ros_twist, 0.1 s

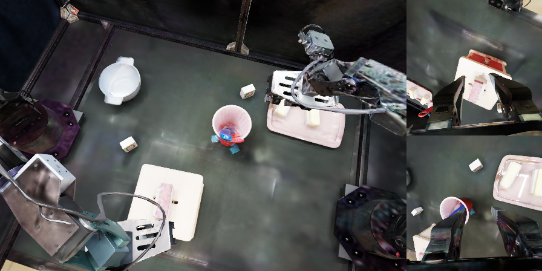R 197 -135 178, 20 34 -92, 22 -93 -29, 45. L -163 36 181, 1 -30 -95, -42 87 -28, 42. Camera -116 -45 723, 32 9 -94, 27 -96 0

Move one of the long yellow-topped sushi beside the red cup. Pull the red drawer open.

right_twist: {linear: {x: 0.120, y: -0.082, z: -0.141}, angular: {x: -0.67, y: 0.67, z: -0.91}}
right_gripper: {position: 0.044}
left_twist: {linear: {x: -0.110, y: 0.043, z: -0.118}, angular: {x: 0.85, y: -0.78, z: -0.65}}
left_gripper: {position: 0.042}
